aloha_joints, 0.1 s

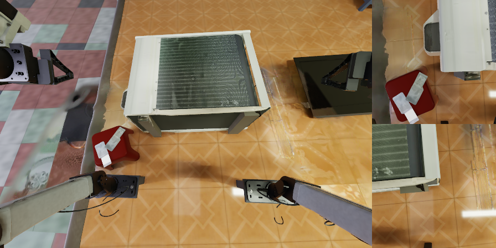R joints -14 77 98 -85 -6 -10, 271 -357 636, 45 0 -90, -3 -100 -1, 92. L joints 13 77 97 -83 5 10, 277 358 638, 47 1 -88, 2 -100 0, 92. Camera 62 9 890, 34 3 -94, 3 -100 -2
[0.225, 1.344, 1.698, -1.444, 0.089, 0.180, 1.00, -0.237, 1.343, 1.704, -1.479, -0.107, -0.183, 1.00]

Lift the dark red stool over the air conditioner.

[0.245, 1.349, 1.686, -1.430, 0.098, 0.198, 1.00, -0.237, 1.343, 1.704, -1.479, -0.107, -0.183, 1.00]
